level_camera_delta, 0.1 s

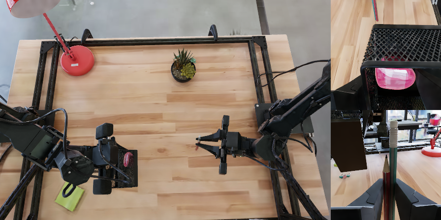R 110 690 117, -98 13 14, 14 2 99, 11. L -112 671 63, 74 67 3, 5 -1 -100, 42. Camera 869, 1 95 31, 100 -1 0

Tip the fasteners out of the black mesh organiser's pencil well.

R500500500500500500489 L515506530498488518458
